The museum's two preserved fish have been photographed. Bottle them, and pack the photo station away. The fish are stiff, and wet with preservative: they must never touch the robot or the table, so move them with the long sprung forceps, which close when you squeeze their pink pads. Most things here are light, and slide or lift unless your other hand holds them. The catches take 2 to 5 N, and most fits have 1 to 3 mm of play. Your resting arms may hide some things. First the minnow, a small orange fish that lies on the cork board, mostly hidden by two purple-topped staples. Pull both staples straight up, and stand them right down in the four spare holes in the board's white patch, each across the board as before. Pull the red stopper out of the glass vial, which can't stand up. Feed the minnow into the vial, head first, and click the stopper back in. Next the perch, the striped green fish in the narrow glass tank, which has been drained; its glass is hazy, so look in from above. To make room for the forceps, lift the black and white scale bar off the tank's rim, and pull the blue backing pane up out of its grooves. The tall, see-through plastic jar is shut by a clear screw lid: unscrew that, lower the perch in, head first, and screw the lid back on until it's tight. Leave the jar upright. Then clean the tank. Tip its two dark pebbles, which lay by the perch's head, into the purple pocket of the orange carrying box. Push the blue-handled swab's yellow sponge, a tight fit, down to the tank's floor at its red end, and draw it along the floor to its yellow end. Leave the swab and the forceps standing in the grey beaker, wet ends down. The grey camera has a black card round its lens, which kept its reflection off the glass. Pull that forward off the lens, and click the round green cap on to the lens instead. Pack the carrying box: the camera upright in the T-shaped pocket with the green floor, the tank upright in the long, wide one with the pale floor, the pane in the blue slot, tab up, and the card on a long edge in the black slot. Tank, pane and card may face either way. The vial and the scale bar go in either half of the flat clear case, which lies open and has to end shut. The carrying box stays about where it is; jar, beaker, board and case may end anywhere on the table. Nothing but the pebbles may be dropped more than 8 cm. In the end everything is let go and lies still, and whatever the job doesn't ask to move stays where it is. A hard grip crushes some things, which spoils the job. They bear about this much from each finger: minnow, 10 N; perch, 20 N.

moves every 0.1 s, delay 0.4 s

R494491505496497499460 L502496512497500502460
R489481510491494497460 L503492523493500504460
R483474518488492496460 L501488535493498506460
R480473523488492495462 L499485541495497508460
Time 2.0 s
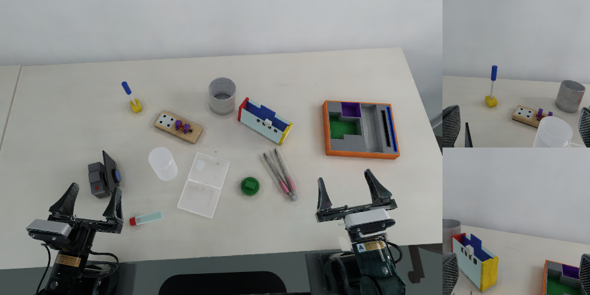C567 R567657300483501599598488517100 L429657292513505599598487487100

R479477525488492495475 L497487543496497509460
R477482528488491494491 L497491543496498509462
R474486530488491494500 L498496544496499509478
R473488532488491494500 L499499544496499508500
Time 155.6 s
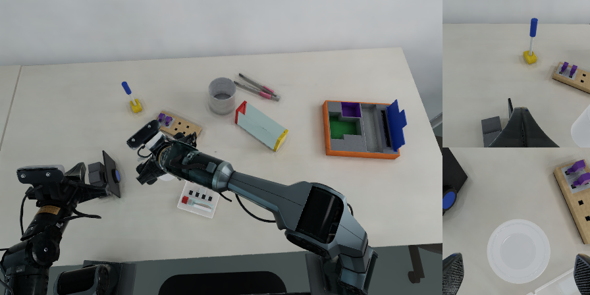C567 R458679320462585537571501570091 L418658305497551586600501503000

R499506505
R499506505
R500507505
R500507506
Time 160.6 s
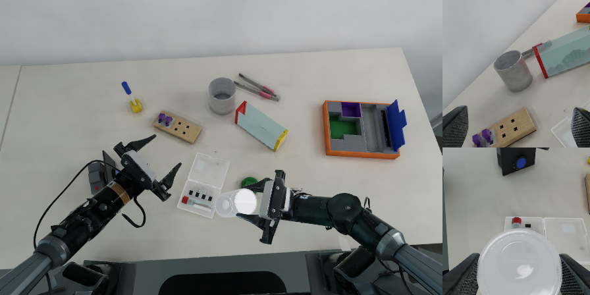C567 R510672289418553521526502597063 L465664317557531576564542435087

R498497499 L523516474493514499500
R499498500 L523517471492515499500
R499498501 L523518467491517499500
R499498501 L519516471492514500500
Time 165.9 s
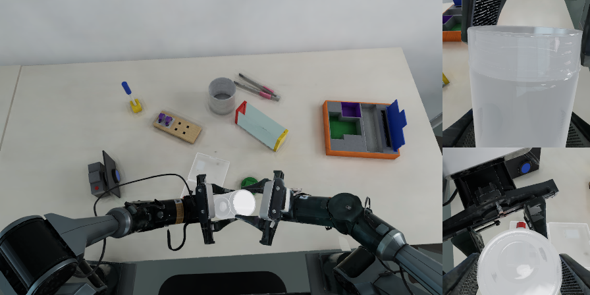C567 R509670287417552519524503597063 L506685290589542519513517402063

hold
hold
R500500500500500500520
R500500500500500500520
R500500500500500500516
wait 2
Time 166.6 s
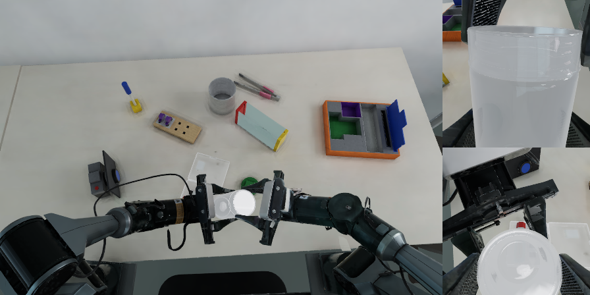C567 R509670287417552519524503597064 L506685290589542519513517402063

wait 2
R501501500499500496500
R501502499498500492500
R501503500496500486500
R502504501495501482500
R503505502494501479500
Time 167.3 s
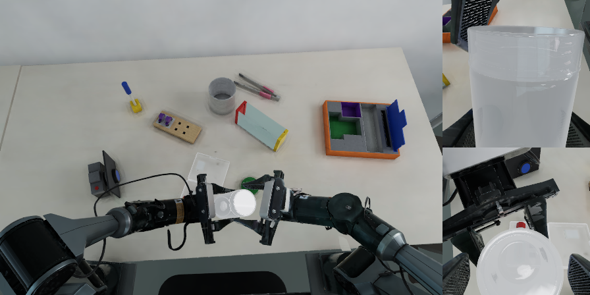C567 R509670287417552519524503597081 L506685290589542519513518402063

R504507502494502478500
R504508501493501478500
R505508499493501478500
R505508500493501478500
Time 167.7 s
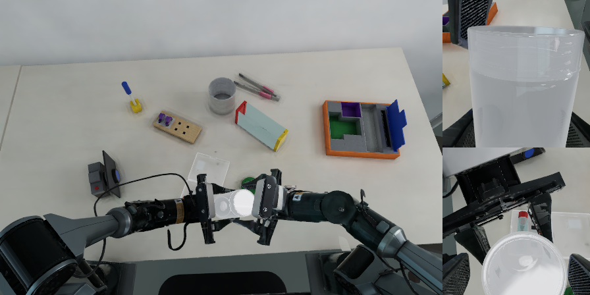C567 R509669287425564516523502597081 L506685290589542519513517402063

R505507500493501478500
R504506500487516487500
R504505499482530496500
R503505499478542502500
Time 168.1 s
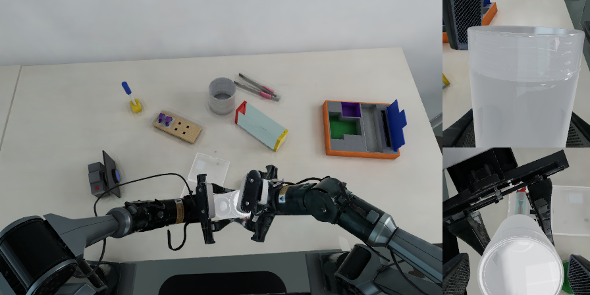C567 R509670287442581512524502597081 L506685290589542519513518402063

R501504500476545504500
R500503500476546505500
R500503500476546505500
R500503500484532504500
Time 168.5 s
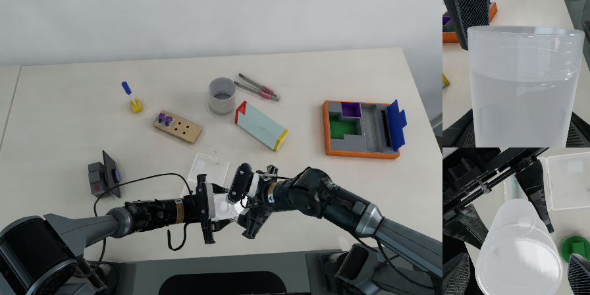C567 R510671287455589510543512590081 L506685290589542519513518402063

R500502500491517502500
R500502500497506500500
R500502500
R500502500
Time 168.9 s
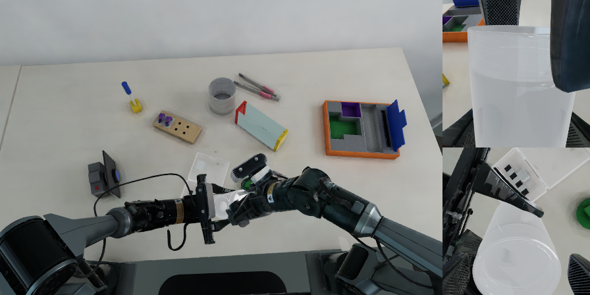C567 R511672287456589510578533553081 L506685290589542519513517402063

R500502500
R500502500
R500502500
hold
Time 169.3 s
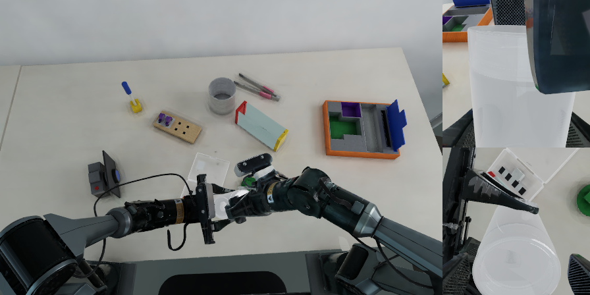C567 R511672287456589510583536543081 L506685290589542519513517402063

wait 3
R499499500
R499497500501500501500
R499497500
R499497500
R499497501501500501460
R500497501501500501460
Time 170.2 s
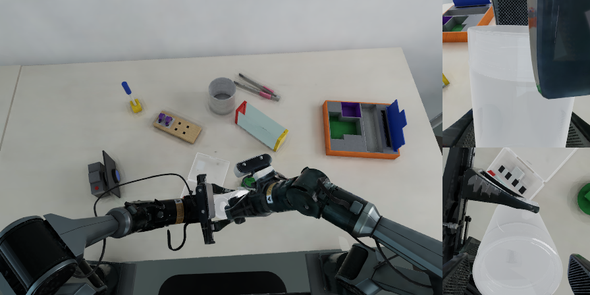C567 R510672287456589510583536542081 L506685290589542519513517402063

R500497501501500501460
R500498501501500501460
R500498501501500501460
R500498501501500500460
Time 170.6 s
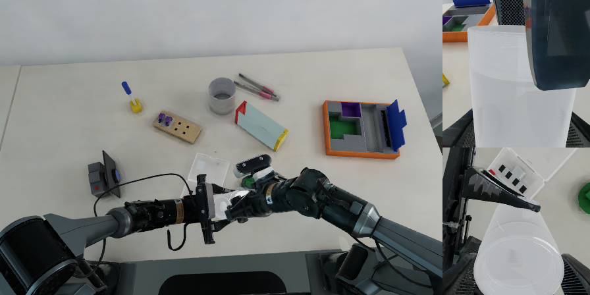C567 R510672287456590510583536542064 L506685290589542519513517402063

R500496501
R501494501
R501495500511480498490
R501495500520461495490
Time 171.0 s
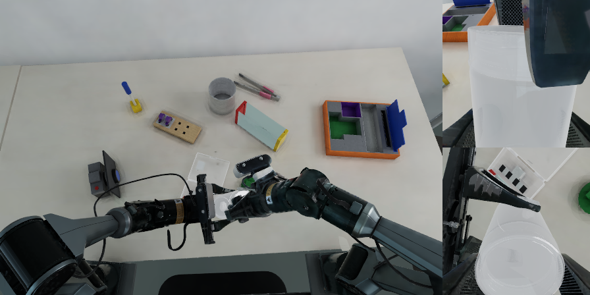C567 R510672287457590510583536542062 L506685290589542519513517402063

R501496500528445493490
R501496500531439492490
R500497500531438491490
R500497499530439491490
R500497499530440492490
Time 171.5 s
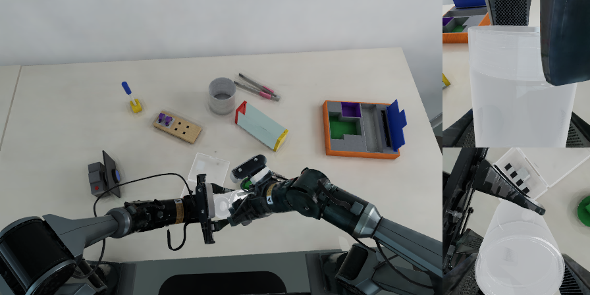C567 R510672287456589510572528564062 L506685290589542519513518402063

R500497499530440492490
R500498499530439492490
R499499499529440491490
R500497498523452493490
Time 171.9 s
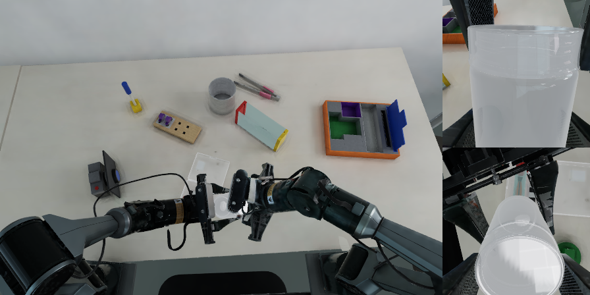C567 R510671287457590510513495599062 L506685290589542519513518402063

R501496498517465495490
R502493497512474496490
R503492497510477497490
R505488496506484498490
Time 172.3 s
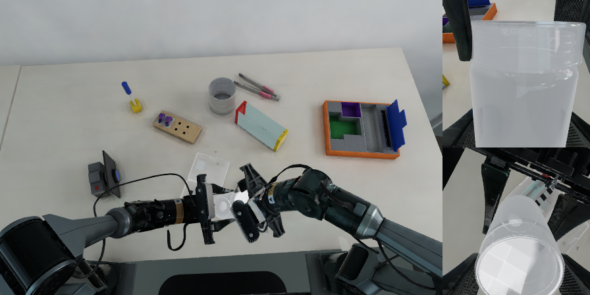C567 R511671287457590510448466579062 L506685290589542519513517402063

R506484495503491499490
R507484494
R508485494
R507491495
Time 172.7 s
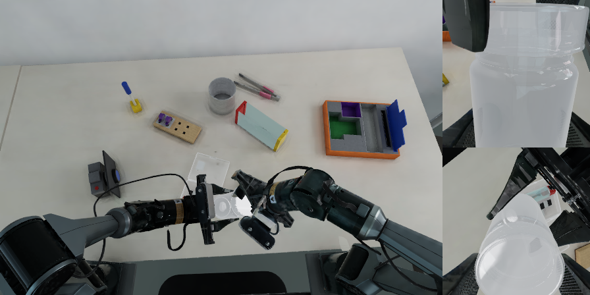C567 R511669287457590511426458552062 L506685290588543519513517402063

R505495497
R503498497
R502499497
R501500497
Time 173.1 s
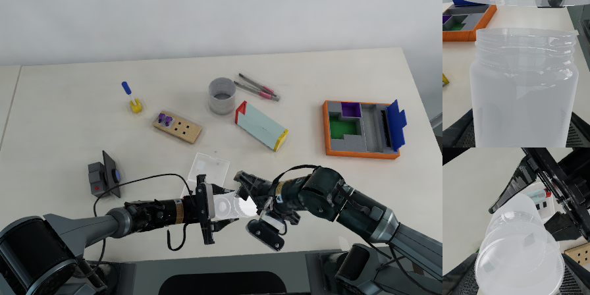C567 R513664286456589511423457547062 L506685290588543519513517402063

R501500497
R501499498
hold
hold
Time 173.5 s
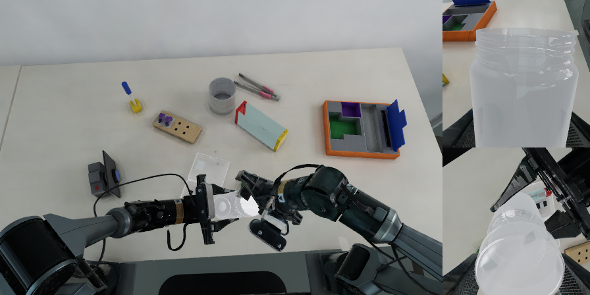C567 R513664286457589511423457547062 L506685290588543519513517402063

hold
hold
hold
hold
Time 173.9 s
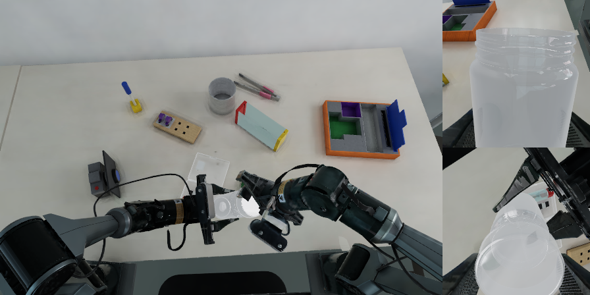C567 R514663286457590510423458548062 L506685290588543519513517402063

R509501505499506499490
R517502510498511498490
R526506514496516496490
R531511516494520494490
R533517517493521493490
R532520516492522493490
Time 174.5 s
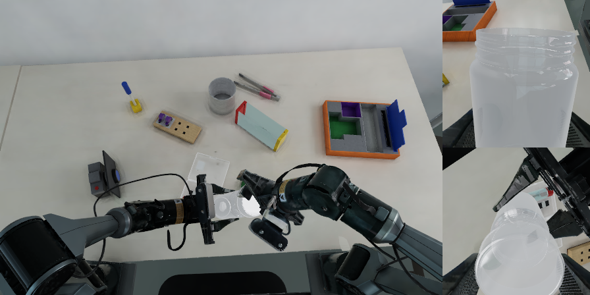C567 R515663286457590510424458550062 L506685290588543519513517402063

R530523515491521492490
R528525515490521492490
R526529515489521491490
R525530515489521491490
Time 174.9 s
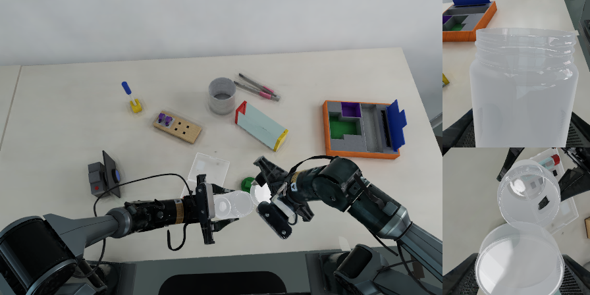C567 R523665292463592514435464567062 L506685290588543519513517402063

R525532515488521491490
R524533516489521491490
R524535516489521491490
R523537517490521492490
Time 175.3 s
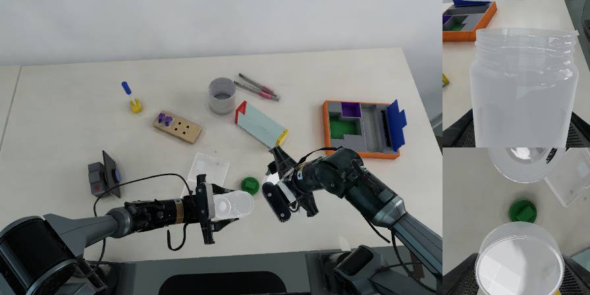C567 R531670298473595513451474583062 L506685290588543519513517402063

R523539519492521492490
R522540520493521492490
R517531514495515494490
R516532514496513494490
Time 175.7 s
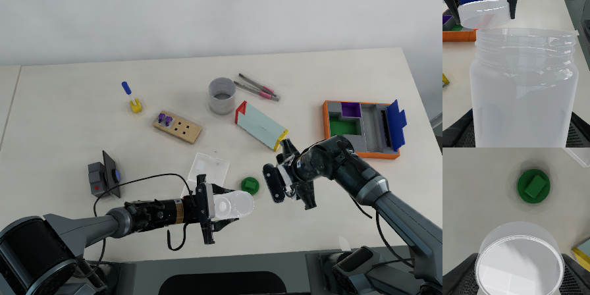C567 R538679304484598507471488595062 L506685290588543519513517402063

R517536514496513494490
R517537514496513494490
R515536512497511495490
R512534509498509496490
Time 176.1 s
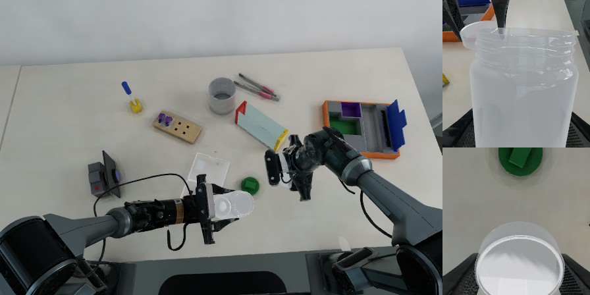C567 R543689310491600503491497600062 L506685290588542519513517402063

R510531507498507496490
R509528505498505496490
R507520502499503497490
R505517500
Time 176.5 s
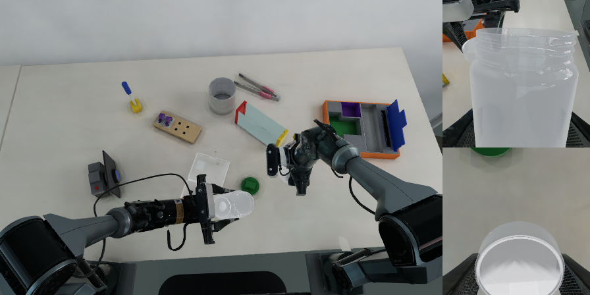C567 R547699315496600500505500600062 L506685290588542519513517402063

R504516498
R503517497
R503517496
R503516497
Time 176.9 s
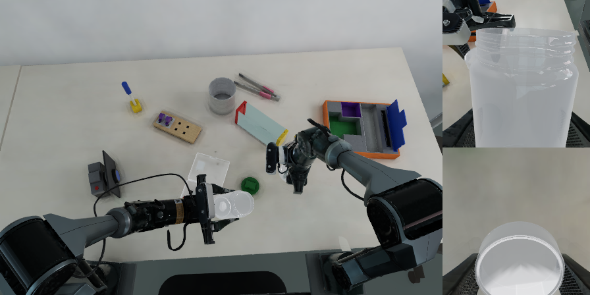C567 R549706318498600500510500599062 L506685290588542519513517402063

R503515497
R504515496
R504513496
R504510496
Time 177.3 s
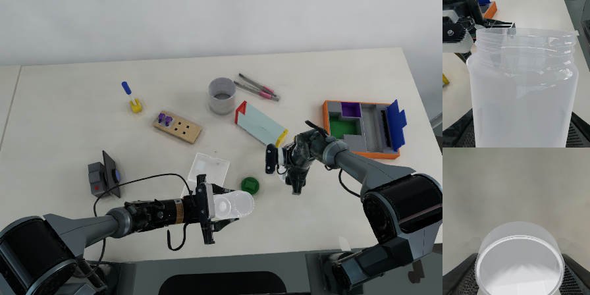C567 R549709318498600500511500599062 L506685290588542519513517402063

R503508496
R503507496499499499523
R503507496499499499523
R503507496498499498519
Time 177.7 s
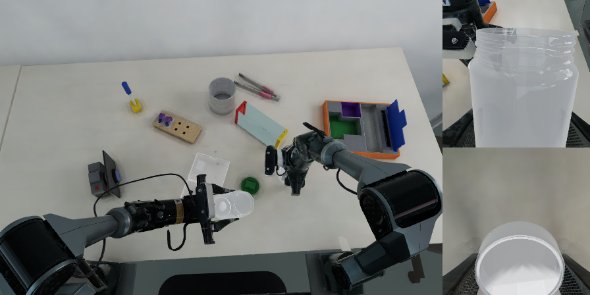C567 R549712318498600500511500599062 L506685290588542519513517402063

R503506496
R502503498
R501501498
hold
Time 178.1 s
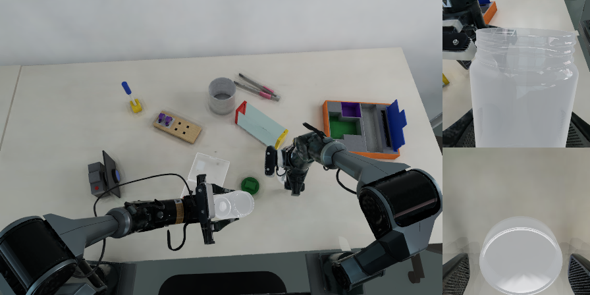C567 R549712318498600500511500599083 L506685290588542519513517402063

hold
hold
hold
hold
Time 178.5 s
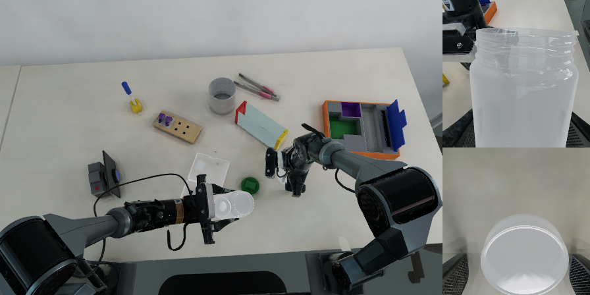C567 R550713317500600499510501599083 L506685290588542519513517402063

R500490500
R500479500
R498463506501502503500
R496451513503504505500
R494446525505509510471
R492446534506512515471
R490450543506513518484
R489454548507512520500
R489464548506509519500
